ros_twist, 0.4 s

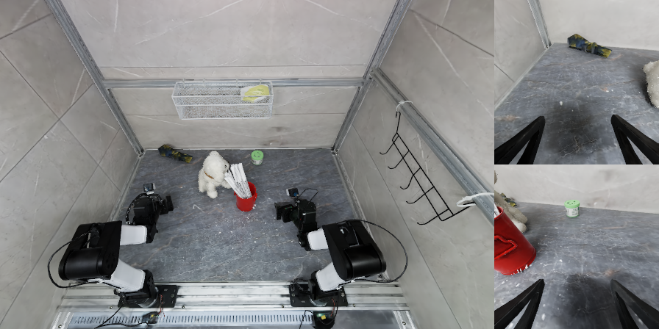R 352 -227 64, 86 28 -43, 29 -96 -4, 94. L 375 352 70, 88 17 -45, 19 -98 0, 94. Camera -122 -55 891, 65 0 -76, 0 -100 -1

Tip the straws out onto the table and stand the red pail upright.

right_twist: {linear: {x: -0.036, y: 0.104, z: -0.004}, angular: {x: 0.03, y: -0.06, z: 0.56}}
right_gripper: {position: 0.094}
left_twist: {linear: {x: 0.000, y: 0.000, z: 0.000}, angular: {x: 0.00, y: 0.00, z: 0.00}}
left_gripper: {position: 0.094}
